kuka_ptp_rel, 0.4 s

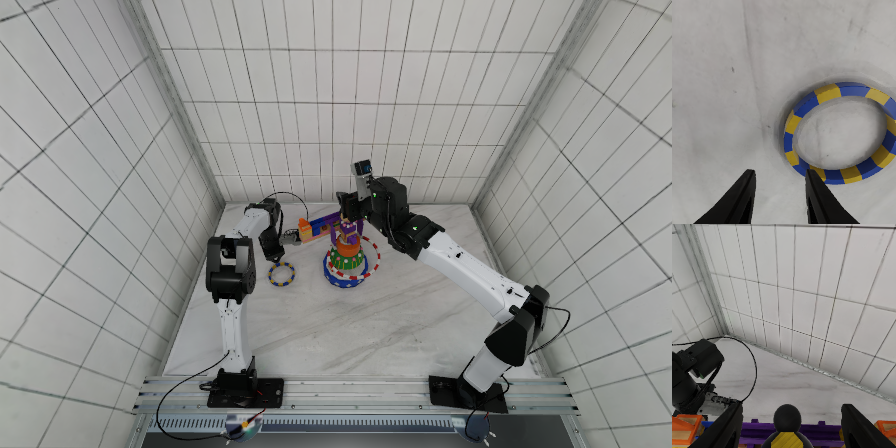R joints 49 97 99 -17 15 5, 415 23 390, 85 45 -25, 46 -89 -2, 64. L joints -3 125 101 -65 0 61, 424 283 55, 1 0 -100, -90 -43 -1, 31. Camera -129 61 893, 65 0 -76, 0 -100 0

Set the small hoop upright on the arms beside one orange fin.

R: PTP_REL {A1 -0.01, A2 -0.05, A3 -0.09, A4 0.11, A5 -0.02, A6 0.04}
R: GRIP(64.3)
L: PTP_REL {A1 -0.23, A2 0.78, A3 -2.79, A4 3.51, A5 0.00, A6 -0.21}
L: GRIP(30.1)
